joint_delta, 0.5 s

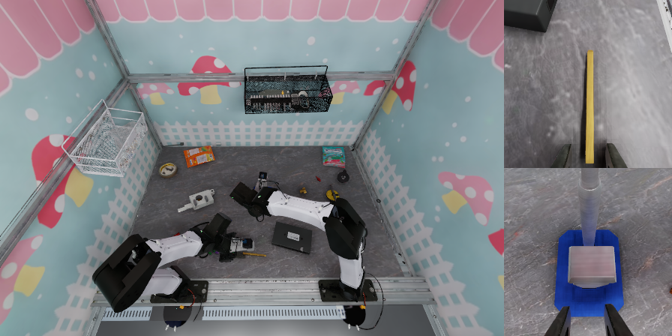R joints 57 113 88 -45 40 60, 331 4 114, 67 -13 -73, -19 -98 0, 30. L joints -39 75 22 -9 33 48, 132 80 14, -5 -66 -75, -100 8 0, 28. Camera -125 46 876, 63 -1 -78, -1 -100 0

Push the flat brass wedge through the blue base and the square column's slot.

R500500500500500500501 L500501499504500498472
